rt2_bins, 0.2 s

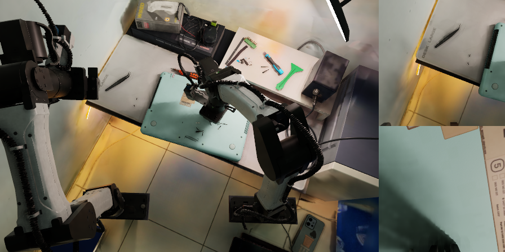R 300 -75 38, -1 0 -100, 85 -53 0, 10. L 269 275 313, 46 0 -89, 0 -100 0, 94. Camera -15 10 892, 31 0 -95, 3 -100 1

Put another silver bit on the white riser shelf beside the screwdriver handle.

0 129 128 128 128 126 128 235 128 128 128 128 128 128 0
